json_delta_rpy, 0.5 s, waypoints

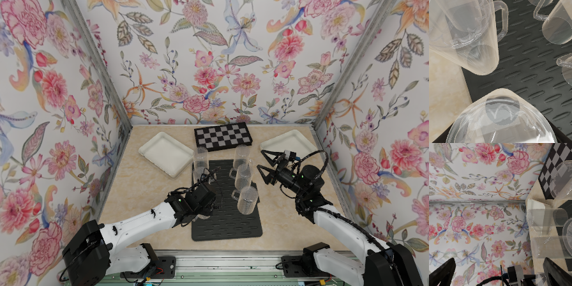R 318 -128 264, 71 71 -2, -2 -1 -100, 92. L 224 102 110, 55 -18 -82, -30 -95 2, 72. Camera -121 59 901, 64 -1 -77, -1 -100 0

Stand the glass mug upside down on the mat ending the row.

{"right": {"position": {"x": 0.0, "y": 0.0, "z": -0.1}}, "left": {"position": {"x": -0.4, "y": -0.1, "z": -0.3}, "rotation": {"roll": 0.2, "pitch": -0.4, "yaw": -0.2}, "grip": 1.00}}
